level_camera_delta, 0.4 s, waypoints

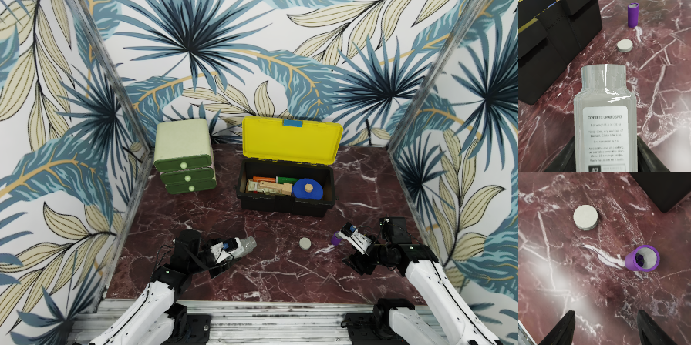R 306 817 301, -39 86 33, 66 1 75, 57. L -73 807 302, 73 53 43, 40 18 -90, 45. Camera 904, 1 79 61, 100 -1 0

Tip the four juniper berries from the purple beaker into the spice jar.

R519507514534495536499 L500500500500500500455
